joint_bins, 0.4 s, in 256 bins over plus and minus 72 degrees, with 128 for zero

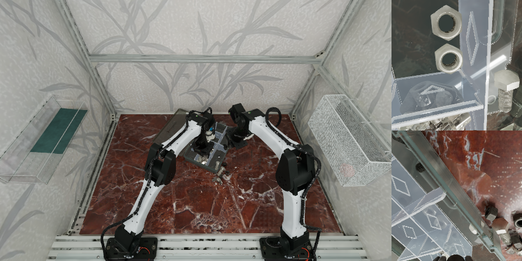R joints 22 120 109 -67 -8 85, 413 -115 124, 14 20 -97, -87 -44 -22, 13. L joints -33 144 136 -79 14 -5, 395 4 63, -9 -22 -97, -46 -86 24, 24. Camera -117 51 886, 63 0 -77, 0 -100 0

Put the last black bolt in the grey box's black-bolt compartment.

123 160 178 116 126 84 0 128 118 129 123 127 131 68
